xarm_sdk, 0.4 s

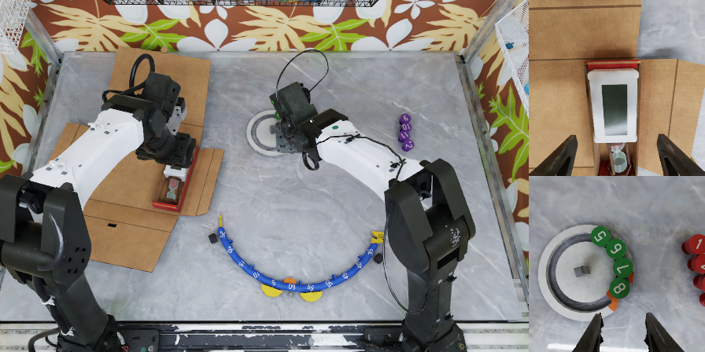R 453 -80 66, 50 3 -87, 6 -100 0, 41. L 394 196 80, 18 -5 -98, -22 -98 1, 68. Camera -4 -2 854, 41 -1 -91, -1 -100 0
right.set_servo_cartesian([452.9, -80.1, 66.3, -179.9, -29.9, 3.5])
right.set_gripper_position(367)
left.set_servo_cartesian([393.6, 195.7, 79.8, 179.7, -10.9, -12.6])
left.set_gripper_position(616)

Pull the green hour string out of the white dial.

right.set_servo_cartesian([452.9, -80.3, 66.1, -180.0, -30.0, 3.5])
right.set_gripper_position(365)
left.set_servo_cartesian([391.4, 129.0, 88.5, 168.6, -22.7, -26.5])
left.set_gripper_position(488)
